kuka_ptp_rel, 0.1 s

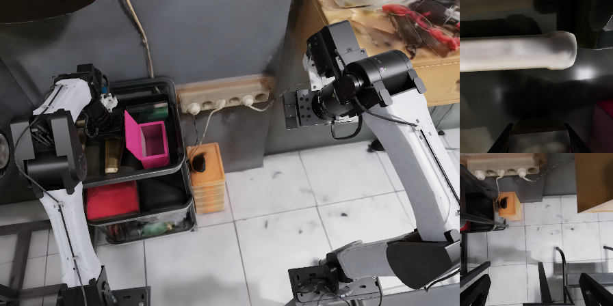R joints 17 78 97 -83 8 13, 279 -210 310, 46 1 -89, 3 -100 1, 95. L joints 2 133 106 -60 7 4, 460 263 26, 6 -12 -99, -4 -99 12, 51. Camera -121 18 848, 52 -8 -85, -12 -99 2

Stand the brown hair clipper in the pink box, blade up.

R: GRIP(94.6)
L: PTP_REL {A1 -0.05, A2 -1.28, A3 1.59, A4 -1.20, A5 -0.60, A6 -0.38}
L: GRIP(10.2)
